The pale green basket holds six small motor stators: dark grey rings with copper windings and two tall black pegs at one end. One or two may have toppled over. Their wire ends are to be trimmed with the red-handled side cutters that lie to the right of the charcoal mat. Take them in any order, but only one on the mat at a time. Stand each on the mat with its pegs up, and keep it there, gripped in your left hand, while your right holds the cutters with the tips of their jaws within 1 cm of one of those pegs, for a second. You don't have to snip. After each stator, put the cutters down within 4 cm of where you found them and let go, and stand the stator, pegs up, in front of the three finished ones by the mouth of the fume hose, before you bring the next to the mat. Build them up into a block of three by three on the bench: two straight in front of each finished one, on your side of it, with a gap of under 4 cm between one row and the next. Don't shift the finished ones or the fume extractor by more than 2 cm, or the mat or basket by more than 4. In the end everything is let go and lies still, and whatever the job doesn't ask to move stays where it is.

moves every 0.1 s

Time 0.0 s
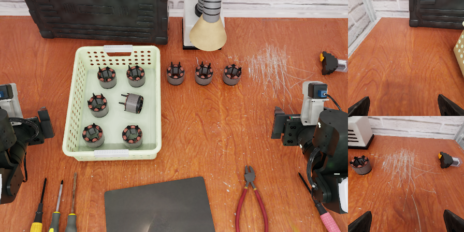C561 R576665343503544590600494500092 L415670344483547586598504518092

R501495499498501500500 L500495497496500500500
R502491497495502500500 L500489494492500499500
R500494487493503500486 L501475495493500499500
R498497478493505500486 L501464498495501500500
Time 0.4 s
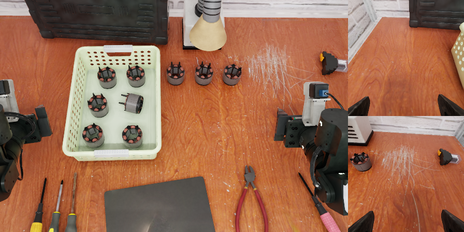C561 R576663341504548588600493500082 L415664343483550585598504518092

R494504470492506500492 L507463498495505500500
R492510465491507500500 L513467496494509500500
R493513463490507499500 L526474493493520502469
R494512465491507499500 L538480490493529504469
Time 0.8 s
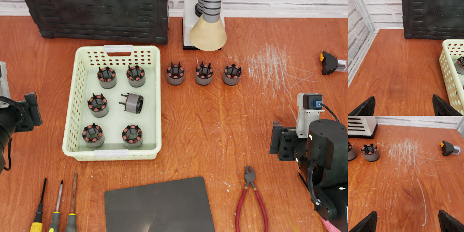C561 R571663332504553585600494499078 L418652343490550586600505508069

R495510467492508499500 L549491486491537506484
R496509469493508499500 L555497484490542507500
R496506471494508500500 L556501483490544507500
R497502473495508500500 L557501481490545507500
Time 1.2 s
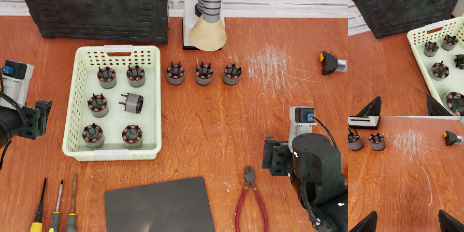C561 R565664323505557582600494498078 L431650340517558580595510472061

R497501474495508500500 L556500480490545506500
R497499475496508500500 L556501479490545506500
R497498476496509500500 L554503477489544506500
R497495478498509501500 L553503475489544506500
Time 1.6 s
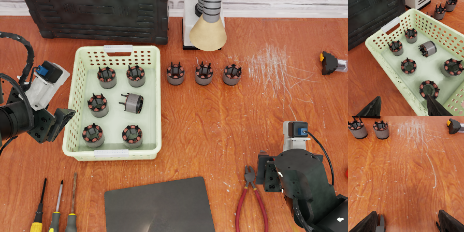C561 R561665315506562578600495497078 L447650337543567561575512435061

R496494479498509501500 L551502474489544506500
R496494479499509501500 L550500474489543506500
R496494479498508501500 L547500473488542506500
R497494479498508501500 L545500473488541505500
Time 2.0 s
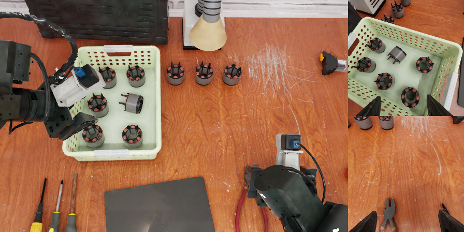C561 R557666307506566575600496496078 L461649334556575534541510409061

R497494479498509501500 L542500473488539505500
R496495478499509501500 L540501472487538505500
R495495478499508501500 L539500474488537505500
R495496479499508501500 L538498478489535505500
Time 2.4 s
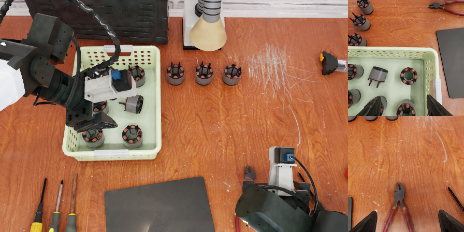C561 R552666299505569572600499495078 L475649332558581507505505400061

R493496482499506501500 L531505484492527503500
R490497484499503501500 L524511489493520502500
R495495491501503500500 L512511488494511501500
R500494498502504500500 L506506490494506500500
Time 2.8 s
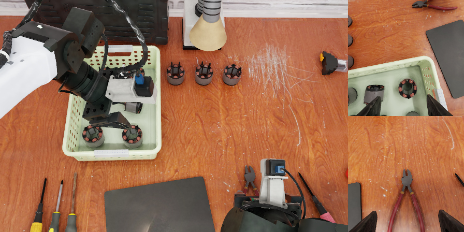C561 R548668294504572569600500495078 L482652332555583494486503401061

R504492502503504499500 L503500490495504499500
R504491503504503499500 L503499491495503499500
R503491504504502499500 L503498492496502499500
R503491504504502498500 L503499492495502499500
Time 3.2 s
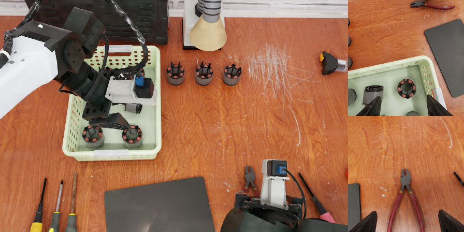C561 R548668294505572569600500493078 L482652331555583493484502401061

R502492503503501498500 L503499493496501499500
R502494502 L503499494496501499500
R502498501 L503499496
L502499498
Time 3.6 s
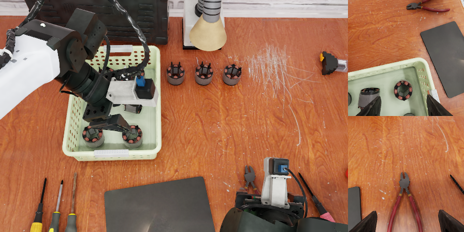C561 R549666294506570571600499492078 L483652330555583490483499401061

hold
hold
hold
hold
L497502499495500500505
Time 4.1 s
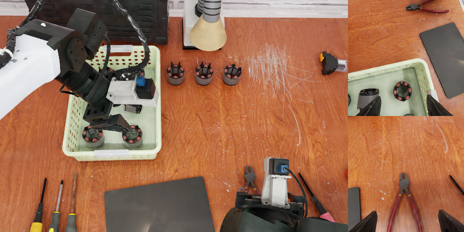C561 R549666294507570571600499492078 L483651329556582489483498401062

L495503498490500500505
L495508502489500501500
L494512504491500502500
L493509503494499502500
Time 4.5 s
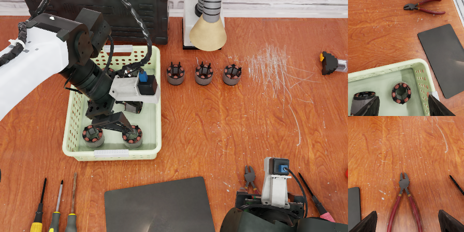C561 R549666294507570571600499492078 L483654330555581481482489402065

L494504501497499501500
L495499500
L495498500
L496498501
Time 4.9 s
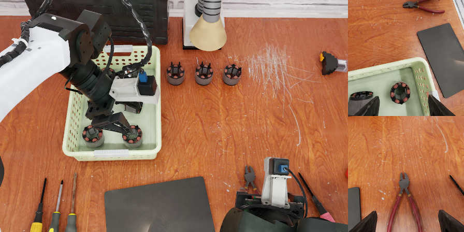C561 R549666294507570571600499492078 L483655330554581480482487402065

L496498501
L496498501
L498499500
hold
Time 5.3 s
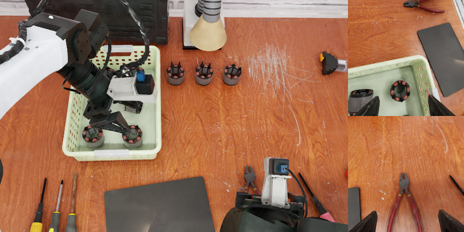C561 R549666294507570571600499492078 L482655330554581480483487402065

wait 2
R493512506501501504500 L502515504503501500500
R485523513502502508500 L503532509505501499500
R488535512502502506500 L503548507504501499500
R492538508502502505500 L502557504
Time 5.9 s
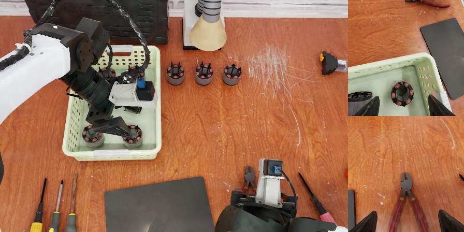C561 R548674296507570571600499490078 L482662331555581481482489402065

R495533503501501504500 L501554502501500500500
R496525503501501504500 L501547501500500500500
R498519502500501502500 L500536500500500501500
R503517500499501500500 L499529498499500501500
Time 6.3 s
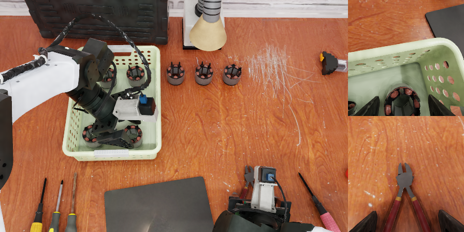C561 R548683296508570571599499490078 L482675330554581480482487402065

R500509500 L500518499
R497505499499499500500 L500511501
R499504498 L500508501500500500495
R500504497 L500507501500500500495
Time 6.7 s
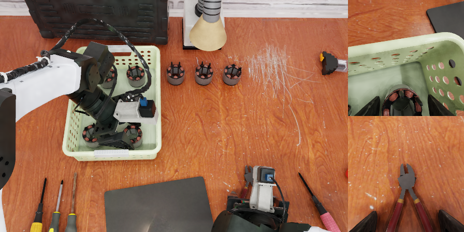C561 R548683297507569572599500490078 L481676330554581479482487402063

R501504498 L500507501
R501504498 L500507500
R501504498 L500506500
R501504497 L500507500
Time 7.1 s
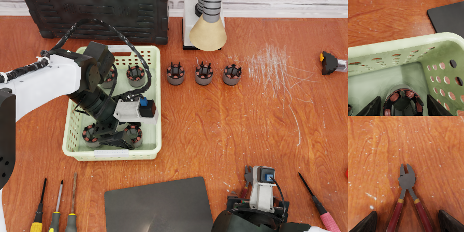C561 R547683297507569572599500490078 L482676330554581480482488402061

R501504497 L500506500500500501494
R501504498 L500506499499500501494
R501504498 L499504498499500501493
R501504498 L499503498
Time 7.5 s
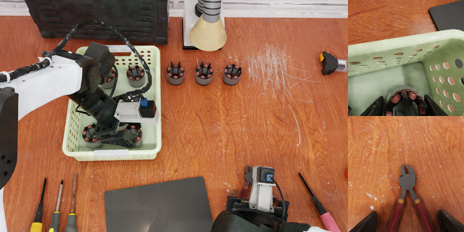C561 R547683297507569572599500490078 L482678331554581480482487402053

R501504497 L499502498
R501504497
R501504497
R501504497
R501504497497500499494 L500500499500500500494
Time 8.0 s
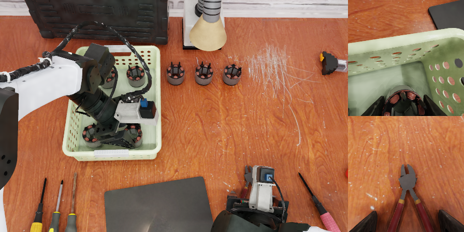C561 R547683297507568573599500490077 L482678330554581479482487402051

R501504497497500499494 L500500500500500500494
R502504497497500499488 L500500499500500500488
R503504496498500499488 L500500499500500500494
R503504496498500499488 L500500499500500500494
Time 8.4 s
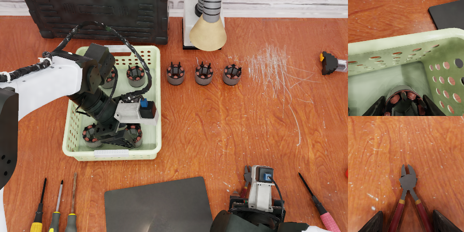C561 R547683297507568573600500490062 L482678330554581480482487402050

R503503497498500500488 L500500499500500500494
R503504497498500500488 L500500499500500500504
R502504497498500500488
R502504496498500500488
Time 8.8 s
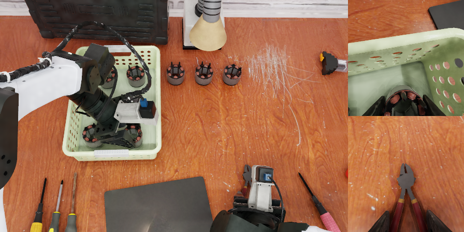C561 R547683297507568573600500490045 L482678330555581480482487402050

R503504496498500500488
R503503497498500500488
R503503497498500500488
R502503497498500500488
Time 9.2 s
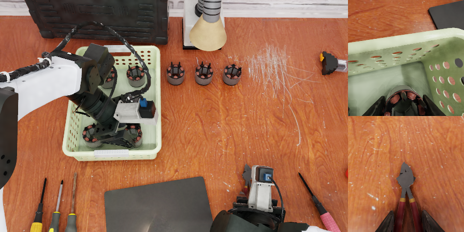C561 R547683297507568573600500490036 L482678330555581480483487402050

R502503497498500500494
R502503497498500500494
R502503498498500500494
R502503497498500500504
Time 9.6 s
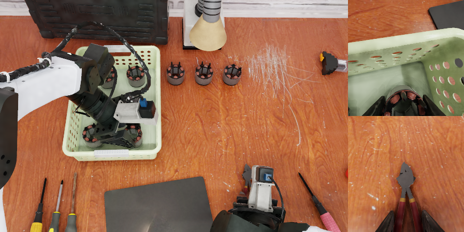C561 R547683297507569573600501490036 L482678330555581480483487402050

R502503497
R502503498
R502503498
R502503498
R502503498
R502503498
R502502498
R502502498
R502503498
R502503498
R502503498
R503491499500500497500 L499481498499500500500
R504479500500500496500 L500461496498500500500
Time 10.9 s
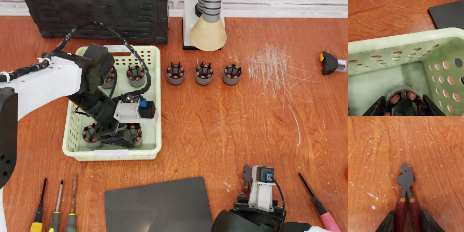C561 R547683296506570571600501491036 L481678330554582479483486402050

R502471501501500496500 L500454500499500500500
R499464505503500497500 L504448507503500498500
R491460510507496501500 L507458509505500495500
R484458513509491506500 L507472505503499495500
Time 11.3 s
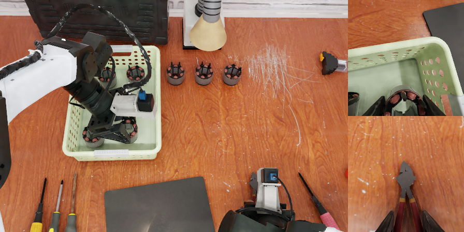C561 R550681292507577563600495495036 L479670330550584479483485403050

R478461515511486510500 L507481502501499495500
R476466515512483512500 L508483503501500494500
R479471514513482510500 L509483503502500494500
R480472513513481510500 L509483504502500493500
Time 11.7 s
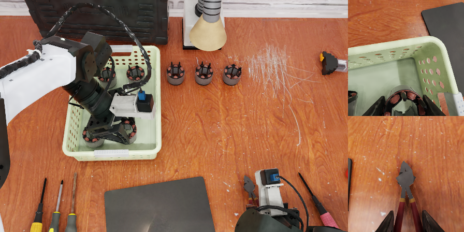C561 R548679289490579560599503513036 L479670329549584478483484403050

R477468514513481511500 L509483505502500493500
R476465515514481513500 L509482505502500493500
R477465514514481513500 L511462504501496494500
R479465514514481512500 L512443503500492495500
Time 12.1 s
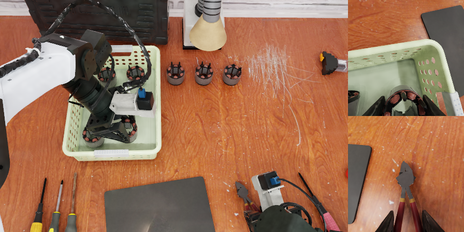C561 R546678287471579555594512533036 L479666330550584479485485402050

R480464515514482512500 L518438498503482495500
R481463515515483511500 L525444491504473495500
R482463515515484511500 L528464483504469495500
R483462515516485511500 L529482485503467495500
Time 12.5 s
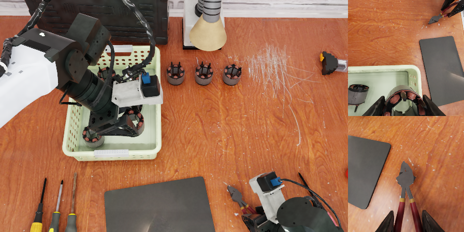C561 R544676285456576548586519548036 L485649323556582494505489401050

R484460517517486511500 L525495490503464496500
R484459517518486511500 L524498495505460496500
R484458518518486511500 L524495494506458496500
R485457518519486511500 L525489495508457494500
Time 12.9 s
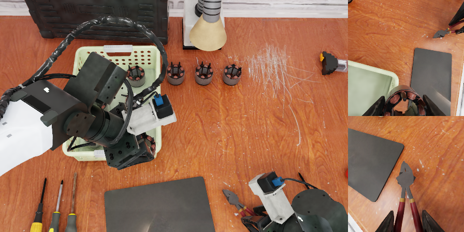C561 R542674284445573541577525559036 L491651311554584509535488407050

R487458518519486510500 L525486496509456493500
R487458518520486509500 L524487496509456492500
R488459518520486508500 L526488495509458490500
R489460518520485508500 L528488495509459488500
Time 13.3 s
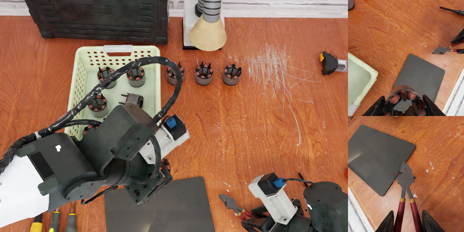C561 R541673282436569533567529568036 L498650299548583528561491422050

R490461518519485508500 L530500497509466487500
R491462518519485507500 L532511499508472486500
R490461517520483507500 L525524507508481487500
R491461518521482507500 L522533512508488489500
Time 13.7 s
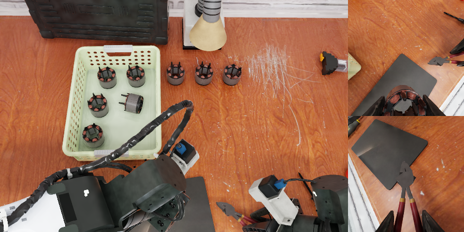C561 R541673280429566523557535575036 L504658292545582536574489433050

R492462519521481508500 L516537516507492491500
R493465518521480508500 L514537516507494492500
R494468520521481507500 L513526516507495493500
R496470522521482506500 L512516516508496493500
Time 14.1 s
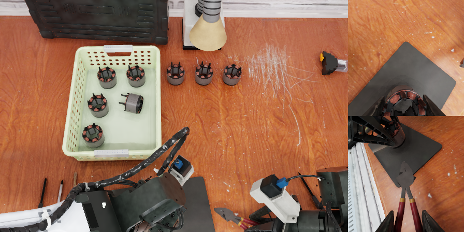C561 R540671278421561511542539582036 L503674291542583536576490435050

R492473529522485504500 L513507516508496492500
R489476535522487502500 L513504516508496492500
R487488529518491499500 L510507514507496494500
R487497523514494497500 L506510513506496496500
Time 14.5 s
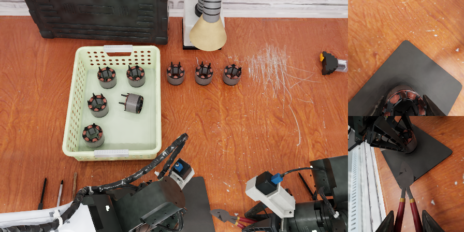C561 R538670278419559501531541586036 L503678291543583536575489435050

R490493524515498498500 L505508508504497498500
R494488528516501499500 L504505505502498499500
R498488529516503499500 L504504505
R499488528516502498500 L503504506
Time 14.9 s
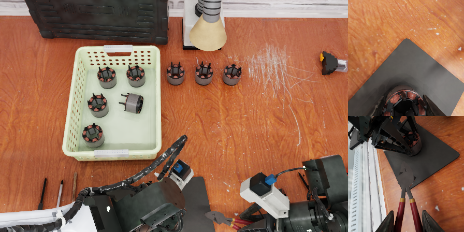C561 R536671278419558500529540587036 L503678291543583536576489435050

R499488527515502498500 L503504506
R499489526515502498500 L503504506502498499500
R499489526515502498500 L503504506502498499500
R499489526515501498500 L503504506502498499500
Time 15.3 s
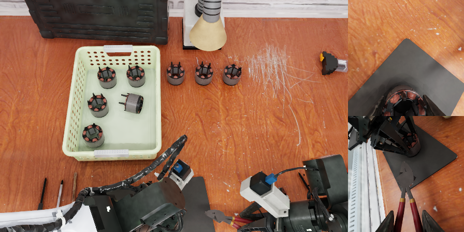C561 R536671279419559501530539587036 L503678291543583536576489435050

R499489524514501498500 L504504506
R499490521511501499500 L504504505
R498491516509500500500 L504504505
R499495508505500500500 L504504505
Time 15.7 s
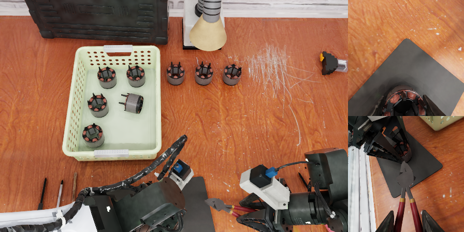C561 R536668285420559508531530590036 L503678291543583536576489436050

R500498503 L504504505
L504504505
L504504505
L504504505
L504504504
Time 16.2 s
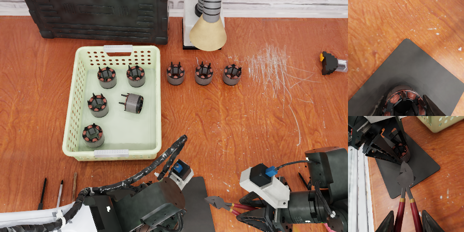C561 R536668285420559509531528591036 L503678291543583536576489436050

L504504504
L504504505
R491502508502503500500 L500505502500500500500
R483504517504506500500 L496506498499501501500
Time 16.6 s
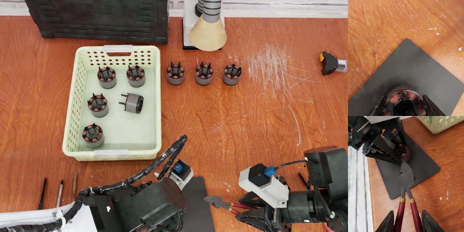C561 R535668286420559509530526592036 L503678291543583536576489436050

R475505518504506501500 L498504499
R474508516502507501500 L500503501500500500500
R476511511500506501500 L500503501
R477510509500505501500 L500503501
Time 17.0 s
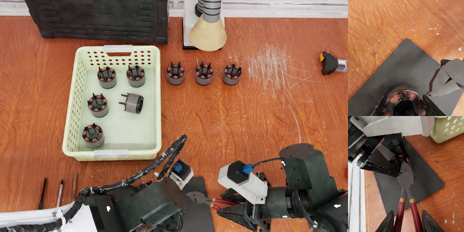C561 R526669288420559510529525592036 L503678291543583536576489436050

R485515503498504500500 L500503501
R492520496495502499500 L500503501
R497515497496502499500 L500503501
R499508499498502500500 L500503501
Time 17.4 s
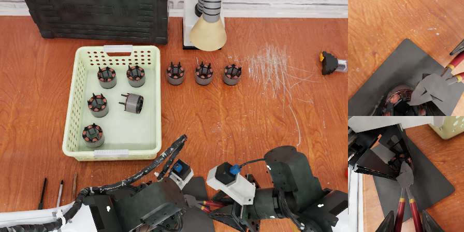C561 R522673288420560507529528591036 L503678291543583536576488436050

R500503501 L500503501
R500502501 L500503501
R501503501 L500503501
R501503500 L500503501
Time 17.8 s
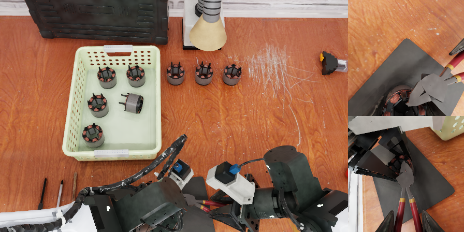C561 R522673288420560507529528591036 L503678291543583536576488436050

R501503500 L500503501
R501503500 L500503501
R501504500 L500503501
R502504499 L500503501
